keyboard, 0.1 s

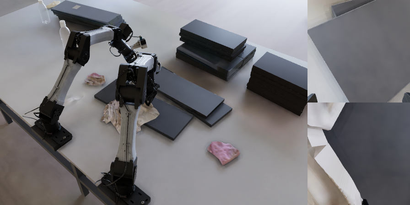R -26 853 932, 1 100 2, 55 -2 83, 9. L -86 849 1247, 60 80 -1, 27 -22 -94, 95. Camera 937, 0 67 74, 100 0 0

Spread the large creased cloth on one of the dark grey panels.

R> d6 f1 w10 x9
